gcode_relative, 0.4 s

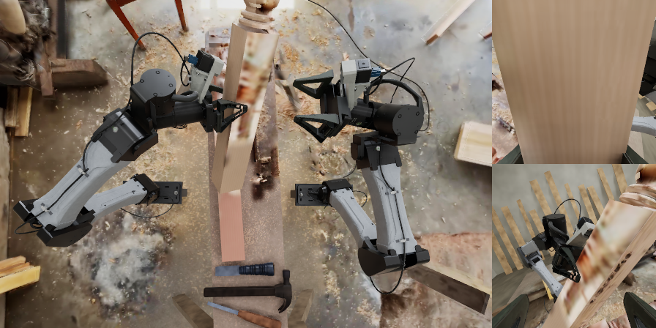R 190 -117 373, 13 98 13, 93 -8 -36, 91. L 206 11 310, 30 -89 -33, -69 -44 58, 64. Camera 4 1 860, 11 -3 -99, 2 -100 3

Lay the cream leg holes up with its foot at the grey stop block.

T1 G91 G1 X-7.4 Y25.2 Z24.5 A3.8 B-11.9 C3.1 S90.7
T2 G91 G1 X10.0 Y1.9 Z-11.4 A-4.6 B-12.2 C-8.9 S37.9
